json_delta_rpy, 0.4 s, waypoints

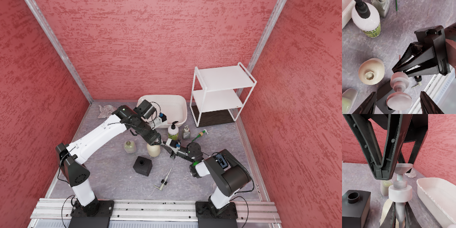R 278 -35 176, 40 92 2, 89 -39 24, 12. L 276 -5 229, 6 -42 -91, -77 -60 23, 61. Camera -110 -89 898, 64 1 -77, 1 -100 0

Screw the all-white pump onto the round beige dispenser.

{"right": {"grip": 0.06}, "left": {"position": {"x": 1.9, "y": -10.8, "z": -14.0}, "rotation": {"roll": -0.8, "pitch": 0.4, "yaw": -0.1}, "grip": 0.60}}
